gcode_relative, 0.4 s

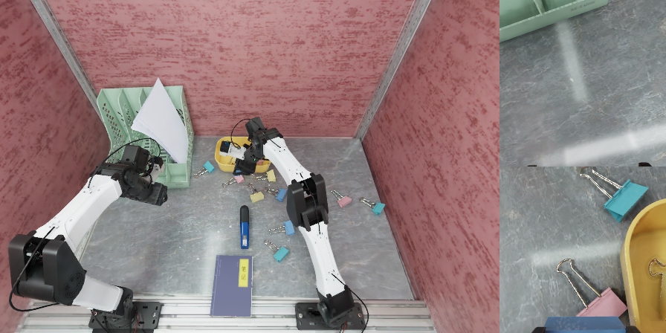R 483 -13 108, 12 56 -82, 99 -15 5, 48. L 328 251 146, 31 -8 -95, -23 -97 1, 60. Camera -117 -64 886, 61 0 -79, 0 -100 0

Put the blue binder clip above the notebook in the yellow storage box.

T1 G91 G1 X20.0 Y-21.5 Z34.5 A2.8 B-0.1 C-8.9 S32.7
T2 G91 G1 X0.0 Y0.0 Z0.0 A0.0 B0.0 C0.0 S59.8
